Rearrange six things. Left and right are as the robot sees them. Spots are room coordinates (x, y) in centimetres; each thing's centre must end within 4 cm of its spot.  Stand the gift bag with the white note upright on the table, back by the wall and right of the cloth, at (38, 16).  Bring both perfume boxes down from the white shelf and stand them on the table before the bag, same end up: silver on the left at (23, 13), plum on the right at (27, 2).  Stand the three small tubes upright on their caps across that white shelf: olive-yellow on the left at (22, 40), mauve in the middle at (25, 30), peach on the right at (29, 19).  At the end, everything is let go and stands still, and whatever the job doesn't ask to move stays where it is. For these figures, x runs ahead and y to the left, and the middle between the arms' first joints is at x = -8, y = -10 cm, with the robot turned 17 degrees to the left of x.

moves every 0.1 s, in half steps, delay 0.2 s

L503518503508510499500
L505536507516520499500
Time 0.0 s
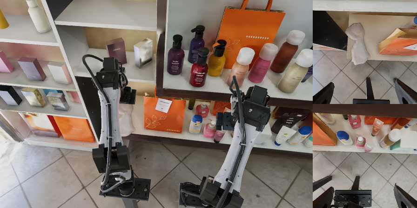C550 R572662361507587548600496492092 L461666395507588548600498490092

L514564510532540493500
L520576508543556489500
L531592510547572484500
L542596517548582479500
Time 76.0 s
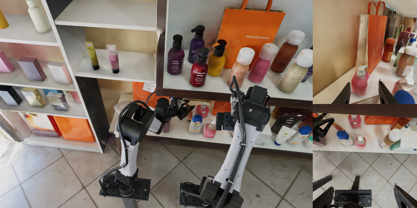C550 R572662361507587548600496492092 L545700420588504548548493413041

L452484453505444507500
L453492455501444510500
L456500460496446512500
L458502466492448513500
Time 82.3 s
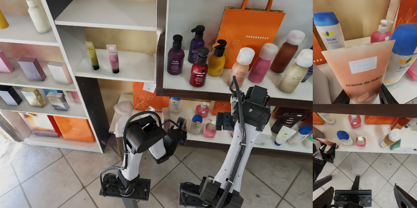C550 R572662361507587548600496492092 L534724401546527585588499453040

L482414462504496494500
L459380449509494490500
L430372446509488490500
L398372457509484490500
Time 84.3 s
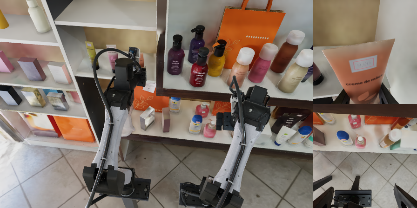C550 R572662361507587548600496492092 L481636417525526593597497475040

L490516574499492503500
L489508536501494502500
L488494515506494500500
L488494502508494499500
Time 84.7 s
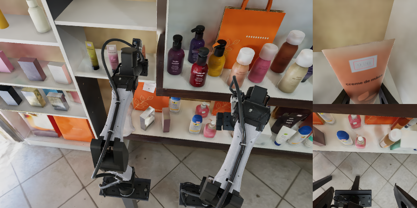C550 R572662361507587548600496492092 L482641433522530593597497478040

L488502502506494500500
L489512498
L490512495
L490504495
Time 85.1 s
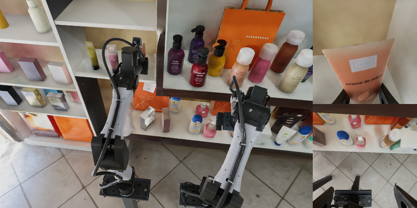C550 R572662361507587548600496492092 L482640435521527594598498478040

L490502495
L491502493
L491502493
L491500493
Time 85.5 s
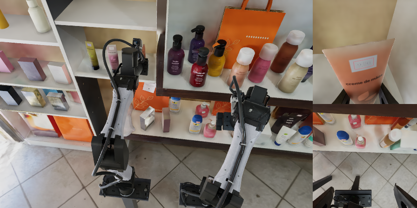C550 R572662361507587548600496492092 L482641435521527594598498479040

L492502494
L495500498
L496500499
hold
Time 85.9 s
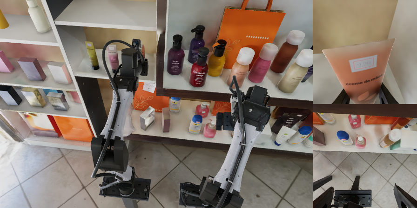C550 R572662361507587548600496492092 L481641434520527594598498480040

hold
hold
hold
hold
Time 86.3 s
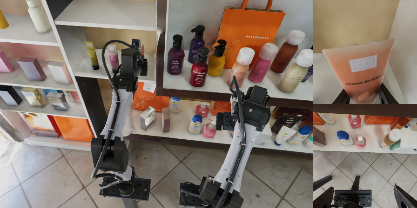C550 R572662361507587548600496492092 L481641434519527594598498481040

L502500499500502500534
L501500497500502500534
L501500497500502500518
hold
L501500485
